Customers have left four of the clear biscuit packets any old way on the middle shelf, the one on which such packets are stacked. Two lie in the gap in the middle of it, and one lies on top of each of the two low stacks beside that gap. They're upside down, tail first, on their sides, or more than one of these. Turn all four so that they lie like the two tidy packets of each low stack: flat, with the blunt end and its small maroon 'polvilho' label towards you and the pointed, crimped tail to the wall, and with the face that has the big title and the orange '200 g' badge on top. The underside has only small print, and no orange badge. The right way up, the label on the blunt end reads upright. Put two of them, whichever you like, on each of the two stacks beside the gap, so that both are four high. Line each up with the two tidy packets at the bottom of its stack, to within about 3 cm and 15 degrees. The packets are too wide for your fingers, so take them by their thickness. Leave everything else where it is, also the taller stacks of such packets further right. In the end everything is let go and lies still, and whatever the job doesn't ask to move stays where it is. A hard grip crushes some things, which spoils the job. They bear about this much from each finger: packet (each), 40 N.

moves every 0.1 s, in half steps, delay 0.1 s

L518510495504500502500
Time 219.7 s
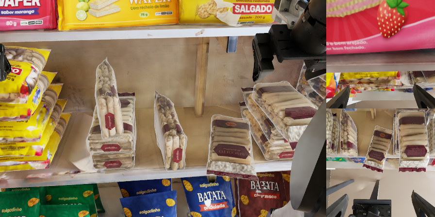C532 R553559369493587549599501511092 L415558378493553585600501508092

L539518491508498503500
L557528486516496503500
L559530482520492503500
L549536481518486503500
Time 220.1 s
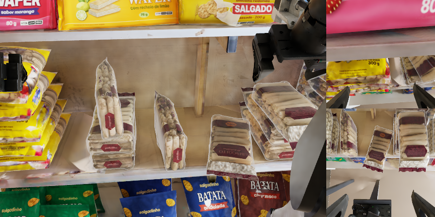C532 R553559369493587549599501511092 L424562377497548588600502503092

L541542491518482501500
L536542498520480501500
L536550500520478501500
L516534499516478503500
